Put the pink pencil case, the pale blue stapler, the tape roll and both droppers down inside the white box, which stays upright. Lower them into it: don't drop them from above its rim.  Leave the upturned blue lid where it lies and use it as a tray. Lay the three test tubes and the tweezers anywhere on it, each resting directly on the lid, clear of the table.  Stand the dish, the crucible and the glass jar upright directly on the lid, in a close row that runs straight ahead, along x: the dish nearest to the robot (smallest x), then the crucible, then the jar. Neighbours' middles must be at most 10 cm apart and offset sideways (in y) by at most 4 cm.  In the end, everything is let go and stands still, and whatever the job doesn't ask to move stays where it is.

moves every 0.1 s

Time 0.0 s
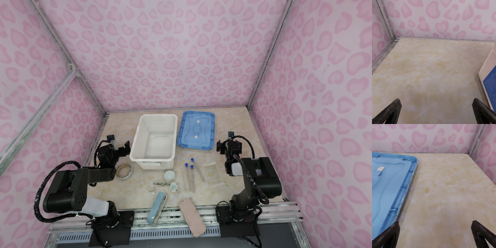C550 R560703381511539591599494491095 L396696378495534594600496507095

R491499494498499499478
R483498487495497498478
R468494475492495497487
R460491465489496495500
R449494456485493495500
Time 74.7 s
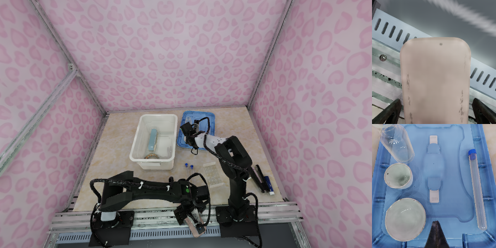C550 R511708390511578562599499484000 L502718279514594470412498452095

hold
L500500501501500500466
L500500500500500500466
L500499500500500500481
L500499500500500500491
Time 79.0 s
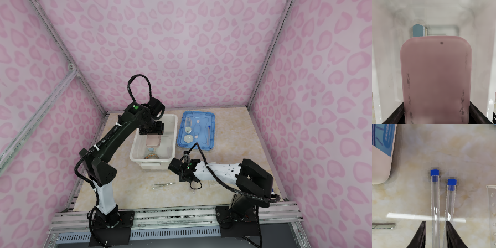C550 R498710332495592539599500513027 L455667371500596529600501497070

R504503497
hold
hold
hold
hold
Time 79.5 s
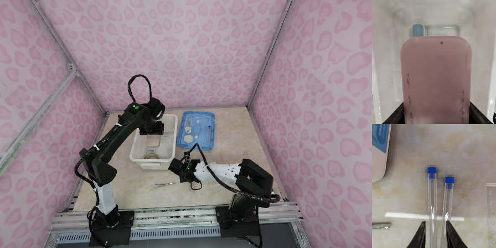C550 R499710331496592538599499513027 L455667371500596529600501497070

hold
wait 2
R499504501 L503510505
R499510501 L505521511500501498490
R498515502 L509542521501501497490
R495518503 L513556531502502495490
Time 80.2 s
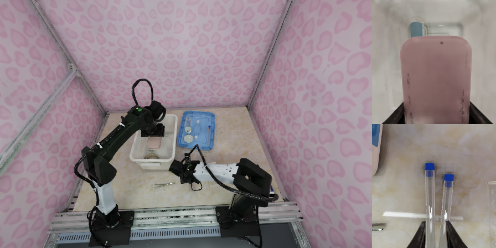C550 R500714330498593537599497513027 L454676373499596528600502497070

R493517505 L517568539504502495490
R492515506502500503500 L520574544506501496490
R492511506502500503500 L518575540506500498490
R493508505502500503500 L514571533505500500490
R497507504 L511553526505500500490
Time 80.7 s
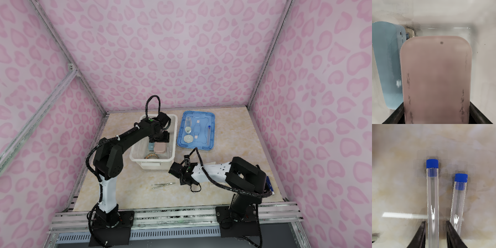C550 R499720331498593537599497513027 L457705383499596528600502496070

R497503504 L509539522505500499490
R496500504 L506524516504500498490
R496500504 L504517510503500499490
R497500504 L502512506
R498500504 L501511504
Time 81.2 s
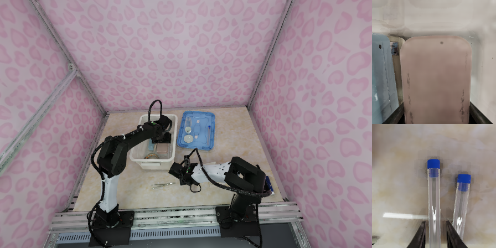C550 R498720331497592538599498513027 L459711387501594533600500496070

R498500503 L501510503
R499500502 L500510502
L500511501
L500511501
L500509500
